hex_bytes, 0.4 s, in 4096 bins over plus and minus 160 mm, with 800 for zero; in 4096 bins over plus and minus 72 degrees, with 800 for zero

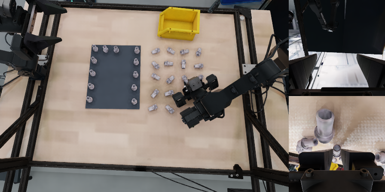R 194 750 274, -25 63 74, -88 18 -45, 15. L -212 406 305, 100 4 -4, 4 -1 100, 80. Camera 768, 1 96 28, 100 -1 0

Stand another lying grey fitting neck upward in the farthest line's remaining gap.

5CA7776327DC8868D0F80800800800800800800000
